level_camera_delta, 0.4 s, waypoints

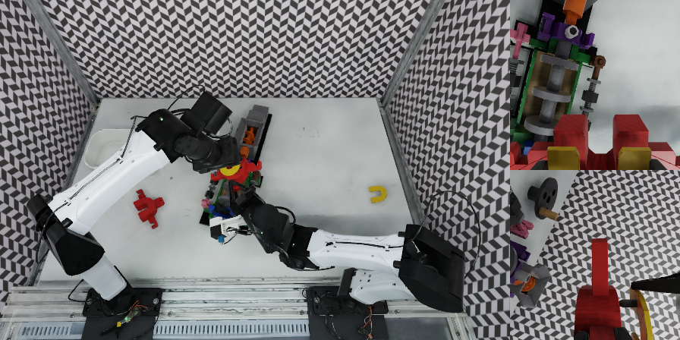R -44 671 360, -51 16 85, -40 -91 -6, 14. L -61 630 411, 36 87 32, 92 -39 3, 57. Camera 880, 1 85 52, 100 -1 0

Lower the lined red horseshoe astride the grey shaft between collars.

R499499500500500500486 L502504500500499500459
